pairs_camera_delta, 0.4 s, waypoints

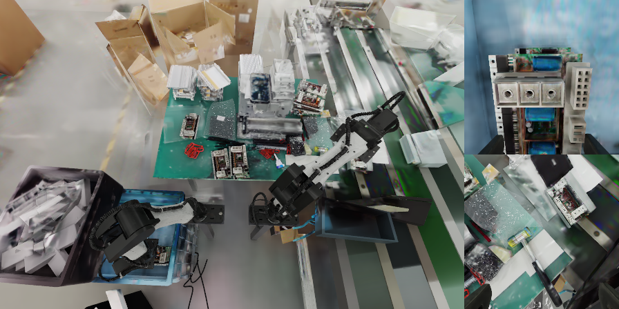R 437 -38 780, 36 3 93, 72 62 -30, 94. L -362 435 931, -22 44 87, 4 -89 46, 68. Camera 905, 2 -46 -89

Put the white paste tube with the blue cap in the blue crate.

R: position x=+0 y=+0 z=+0 grip=+1 | L: position x=+38 y=-87 z=-112 rotation rx=+2.0 ry=+4.4 rz=+2.6 grip=+1
